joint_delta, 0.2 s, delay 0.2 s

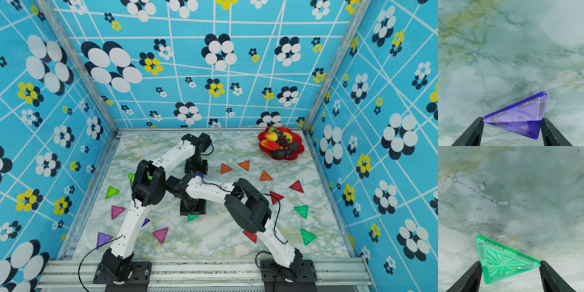R joints 59 129 99 -62 0 57, 220 55 26, -2 -2 -100, 3 -100 2, 62. L joints -31 144 128 -74 0 -27, 412 54 32, -1 1 -100, -7 -100 -1, 62. Camera -116 -49 898, 64 -1 -77, -1 -100 0

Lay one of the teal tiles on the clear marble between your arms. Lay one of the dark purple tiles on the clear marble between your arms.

R500514502520501525488 L500514493520503462488
